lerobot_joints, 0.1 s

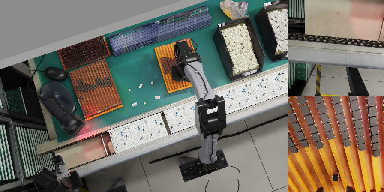R joints -6 123 95 -62 1 12, 404 -273 45, -1 0 -100, -31 -95 0, 26. L joints 35 58 42 -65 5 30, 142 320 104, 16 2 -99, 10 -100 0, 30. Camera 149 -5 1337, 18 -6 -98, -33 -94 0
{"right_j1.pos": -6.3, "right_j2.pos": 122.8, "right_j3.pos": 94.9, "right_j4.pos": -61.8, "right_j5.pos": 0.7, "right_j6.pos": 11.8, "right_grip.pos": 28, "left_j1.pos": 35.5, "left_j2.pos": 57.6, "left_j3.pos": 41.9, "left_j4.pos": -65.2, "left_j5.pos": 5.4, "left_j6.pos": 30.2, "left_grip.pos": 32}

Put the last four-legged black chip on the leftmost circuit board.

{"right_j1.pos": -6.2, "right_j2.pos": 123.3, "right_j3.pos": 92.9, "right_j4.pos": -58.7, "right_j5.pos": 0.7, "right_j6.pos": 10.6, "right_grip.pos": 29, "left_j1.pos": 35.5, "left_j2.pos": 57.6, "left_j3.pos": 41.9, "left_j4.pos": -65.2, "left_j5.pos": 5.4, "left_j6.pos": 30.2, "left_grip.pos": 33}
